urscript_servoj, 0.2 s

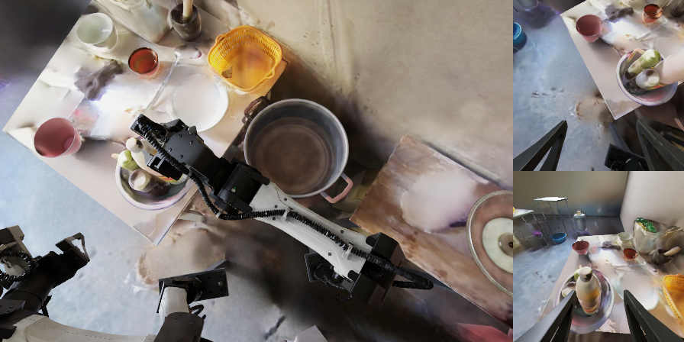R joints 48 98 89 -8 -1 -1, 358 176 328, 62 72 -31, 76 -65 1, 64. L joints 68 66 78 -73 29 40, 165 429 279, 60 21 -77, 35 -94 1, 94. Camera 131 -33 826, 23 1 -97, -16 -99 -5
servoj([0.8437, 1.7179, 1.5506, -0.1463, -0.0125, -0.0111]) # right
rq_move(81) # right
servoj([1.1944, 1.1515, 1.3545, -1.2778, 0.5025, 0.7063]) # left
rq_move(1) # left

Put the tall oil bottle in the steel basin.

servoj([0.7491, 1.6717, 1.6176, -0.4771, -0.0723, -0.0436]) # right
rq_move(79) # right
rq_move(0) # left
